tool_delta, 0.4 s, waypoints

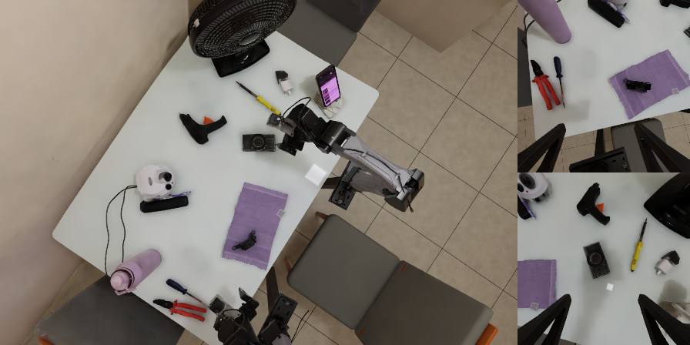R 81 1025 187, -52 84 16, 33 2 94, 92. L -93 1014 -374, -37 85 37, 69 -1 72, 92. Camera 1227, 0 100 5, 100 0 0

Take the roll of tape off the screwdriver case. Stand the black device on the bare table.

R489473634521528473500 L442606607486524521500
